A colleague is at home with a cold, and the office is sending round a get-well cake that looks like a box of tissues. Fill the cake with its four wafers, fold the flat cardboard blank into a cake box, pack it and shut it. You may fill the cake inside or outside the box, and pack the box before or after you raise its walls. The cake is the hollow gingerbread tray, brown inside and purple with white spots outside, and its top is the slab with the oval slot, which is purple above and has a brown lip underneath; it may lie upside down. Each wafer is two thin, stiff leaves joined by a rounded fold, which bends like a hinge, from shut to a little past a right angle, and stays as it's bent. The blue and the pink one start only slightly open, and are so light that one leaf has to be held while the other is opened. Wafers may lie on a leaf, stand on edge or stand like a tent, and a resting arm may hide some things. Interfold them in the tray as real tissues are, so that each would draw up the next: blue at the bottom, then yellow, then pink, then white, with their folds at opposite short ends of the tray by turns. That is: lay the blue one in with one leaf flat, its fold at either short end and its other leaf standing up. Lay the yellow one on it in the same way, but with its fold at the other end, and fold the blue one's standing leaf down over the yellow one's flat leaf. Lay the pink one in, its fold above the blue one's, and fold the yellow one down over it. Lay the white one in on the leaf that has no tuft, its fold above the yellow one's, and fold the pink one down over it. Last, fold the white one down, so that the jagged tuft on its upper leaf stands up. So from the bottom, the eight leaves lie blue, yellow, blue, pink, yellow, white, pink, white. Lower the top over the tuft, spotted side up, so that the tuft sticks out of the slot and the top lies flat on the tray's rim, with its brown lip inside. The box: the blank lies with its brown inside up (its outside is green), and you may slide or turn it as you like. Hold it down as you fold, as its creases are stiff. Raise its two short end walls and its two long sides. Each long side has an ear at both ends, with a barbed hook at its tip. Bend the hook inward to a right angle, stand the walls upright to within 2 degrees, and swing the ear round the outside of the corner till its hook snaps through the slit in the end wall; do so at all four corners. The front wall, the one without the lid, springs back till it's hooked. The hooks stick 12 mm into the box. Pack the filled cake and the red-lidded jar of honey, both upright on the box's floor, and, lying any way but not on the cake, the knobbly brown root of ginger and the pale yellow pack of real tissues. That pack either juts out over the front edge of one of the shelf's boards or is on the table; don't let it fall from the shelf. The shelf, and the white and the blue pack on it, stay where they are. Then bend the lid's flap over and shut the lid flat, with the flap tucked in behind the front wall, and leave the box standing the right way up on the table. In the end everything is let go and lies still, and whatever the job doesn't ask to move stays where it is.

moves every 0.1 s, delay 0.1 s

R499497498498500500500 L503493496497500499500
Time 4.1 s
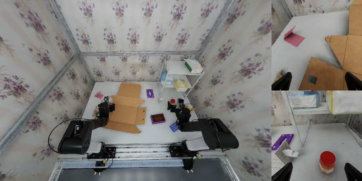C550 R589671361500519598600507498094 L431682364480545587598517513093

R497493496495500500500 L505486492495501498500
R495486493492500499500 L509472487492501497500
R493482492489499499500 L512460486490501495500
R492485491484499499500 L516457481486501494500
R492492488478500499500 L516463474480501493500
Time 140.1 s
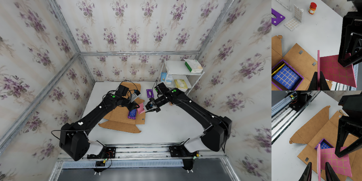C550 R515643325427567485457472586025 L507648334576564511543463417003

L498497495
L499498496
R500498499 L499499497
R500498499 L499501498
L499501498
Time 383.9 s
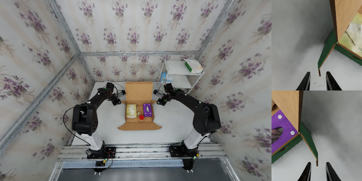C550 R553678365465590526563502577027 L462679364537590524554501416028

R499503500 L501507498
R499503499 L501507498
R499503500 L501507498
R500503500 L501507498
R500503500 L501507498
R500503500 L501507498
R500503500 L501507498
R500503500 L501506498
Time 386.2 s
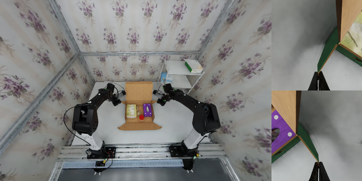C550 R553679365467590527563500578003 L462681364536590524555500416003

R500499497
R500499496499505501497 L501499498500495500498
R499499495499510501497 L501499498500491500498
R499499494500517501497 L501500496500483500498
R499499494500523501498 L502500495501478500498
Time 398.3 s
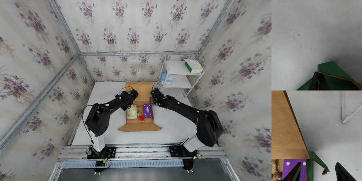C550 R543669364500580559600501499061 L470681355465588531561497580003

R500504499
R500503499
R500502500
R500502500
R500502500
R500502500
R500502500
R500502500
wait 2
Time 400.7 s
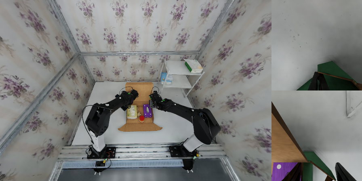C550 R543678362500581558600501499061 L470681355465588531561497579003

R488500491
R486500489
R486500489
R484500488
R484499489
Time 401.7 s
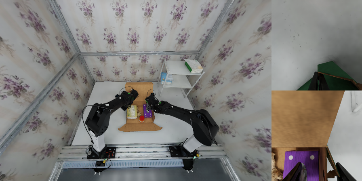C550 R537679357502580560600499498061 L470681355464588531561497579003

R509496509
R511493510
R509491509
R506489507500497501500
R501488505500497501500
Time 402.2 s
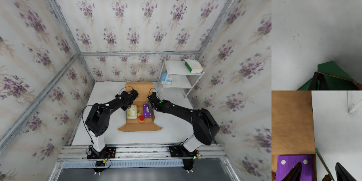C550 R540679360502581558600500497061 L470681355464588531561497579003

R499488504501497502500
R498488503501497502500
R498488503501498502500
R498488503
R499488503
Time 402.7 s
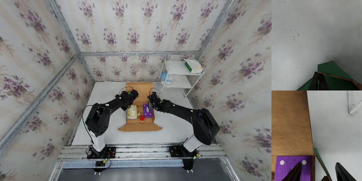C550 R541679360502581558600499498061 L470681355464588531561497579003

R499488503
R498488503
R498488503
R499488503
R499488503
R499488503
R498488503
R497488502501498502460
R495489501501498502460
R494489500501498501460
R490488500502498502477
R493488501502499502483
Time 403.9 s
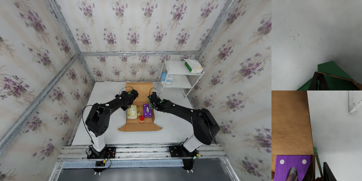C550 R541679360501582557600499498018 L470681355464588531561497579003

R494488502502499502483
R494488502502499502483
R494488502
R494488502
R494488502
R494488502
R494488502
R494489502502499502490
R494490503503499502490
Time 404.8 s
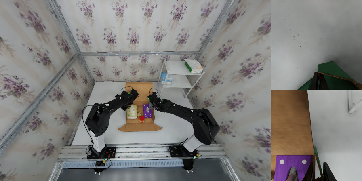C550 R541678359502582557600498499018 L470681355465588531561497579003

R494491503503499503490
R494491503503499503490
R494491503503499503490
R494491503503499503490
R494491503503499503490
R494491503503499503490
R495491503503499503490
R495492503503499503490
R495492503503499503490
R495492503503499503490
R497496502501500501537
R500500500500500500537
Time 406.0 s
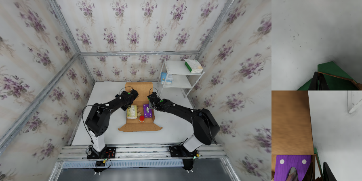C550 R541678359502582557600498499021 L470681355465588531561497579003

R502498500500500500528
R511505498498501498500
R515509497496501496500
R516508498496501496500
R516506498496500496500
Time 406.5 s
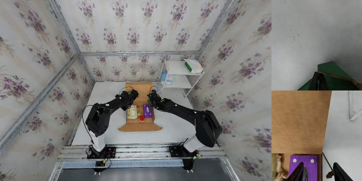C550 R537671361496579562600504501053 L470681355464588531561497579003

R518506499496500496500
R519507499495501496500
R518511497494501495500
R516515496494501494500
R515518494493501494500
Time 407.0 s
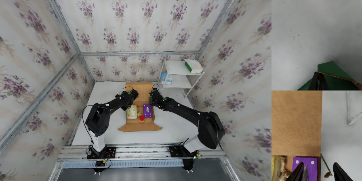C550 R538667363494577564600506502053 L470681355464588531561497579003

R516520493493501494500
R516520494493501494500
R516519494493501494500
R516520494493502494500
R516520494493502494500
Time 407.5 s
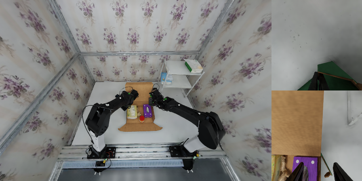C550 R538666362493577563600506503053 L470681355464588531561497579003

R516520494494502494500
R516520494494502494500
R516519494494502494500
R515520494494502494500
R516520495493502494500
R516521495493502494500
R515521494493502494500
R515521494494502494500
R516521495494502494500
R516521495494502494500
R500500500500500500500
hold
R501501500
R506509499498501498500
R508517497496501496500
R509519497495501496500
R508519497495501496500
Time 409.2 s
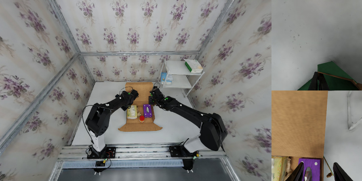C550 R537662363490574566599510504053 L470681355464588531561497579003

R511522495493502494500
R516526493490503491500
R519528491489503489500
R518529491489503490500
R518532492490503490500
R517531493491503491500
R516529494491503491500
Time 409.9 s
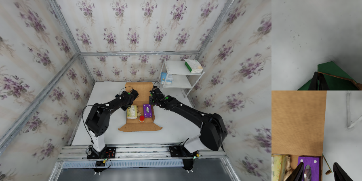C550 R537661363491576565600508503053 L470681355464588531561497579003

R516529495491503491500
R515529495492503491500
R515529495492503492500
R515530495492503492500
R515530495492503492500
R515530495492503492500
R515530495492503492500
R515530495492503492500
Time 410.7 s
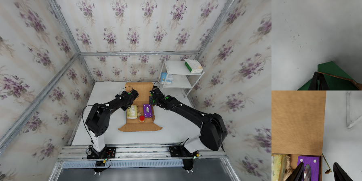C550 R537661362492576564600508503053 L470681355464588531561497579003

R514528495492502492500
R512523494494502493500
R509514496496501496500
R508508498498501497500
R506507498498501498500
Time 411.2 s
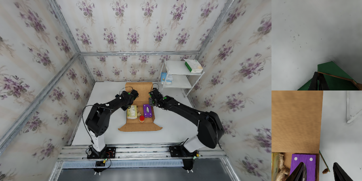C550 R539667361496580560600503502053 L470681355464588531561497579003

R506507498
R507507498
R506507498
R506507498
R506507499
R506507498
R506507498
R506507499
R506507499
R507511499
R507515499
R507518500
R506518502
R504514503
R503512503501501500500
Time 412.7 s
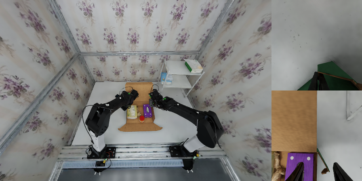C550 R540671360498581558600501502053 L470681355464588531561497579003

R503512504
R503512503
R503512503
R504511503
R504509504
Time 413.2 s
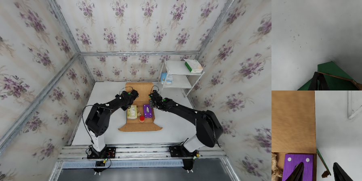C550 R540673361497581559600502502053 L470681355464588531561497579003

R504507503
R503506503
R503506502
R503506502
R504506501
R504506501
R504506501
R504506501
R504506501
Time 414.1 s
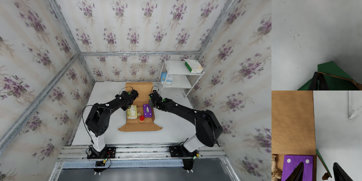C550 R540674361497581559600502501053 L470681355464588531561497579003

R503505501
R501503502
R500501501
hold
hold
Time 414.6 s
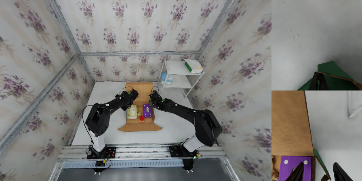C550 R541676361498581559600502501053 L470681355464588531561497579003

hold
R499499499500501499460
R497499498500501500460
R495499497500501500465
R495500496500501500485
R499500497499501499495
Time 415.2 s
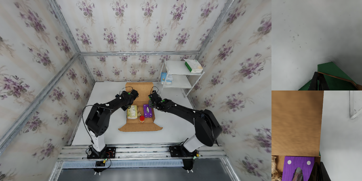C550 R540675361497580560600502501005 L470681355464588531561497579003

R500500497499501499495
R501500498499501499495
R501500498
R501500498
R501500498
R500500498
R501500498
R501500498
R501500498
R501500498
R501500498
R501500498
R501500498 L500500500500500500514
R502500498 L500500500500500500513
R501500498 L500500500500500500509
hold
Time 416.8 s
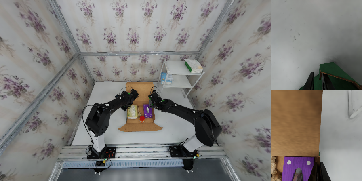C550 R540675361498580560600502500005 L470681355464588531560496580015

hold
hold
L501490501
L500481501500501501500
L500468502
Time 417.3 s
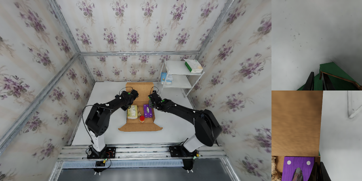C550 R540675361499580560600502500005 L471681355465588530559496581015

L499458501
L496453500503506501500
L494453497504512500500
L493457497507519500500
L495460500509523501500
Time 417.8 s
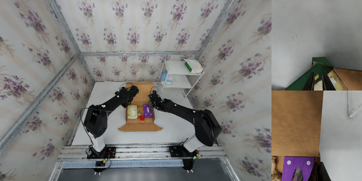C550 R540675361499580560600502499005 L473667356472589537564488576015

L495470503510526503500
L496477507511527504500
L498482510511527506500
L500483512512527507500
L501485514513527508500
